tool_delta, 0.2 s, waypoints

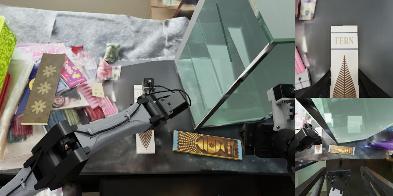R 344 531 203, 2 85 52, 100 -4 2, 84. L 116 816 361, -3 88 47, 100 0 6, 58. Camera 830, 14 88 45, 99 -15 0

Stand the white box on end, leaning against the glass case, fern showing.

R500500500500500500499 L508500480500498501480
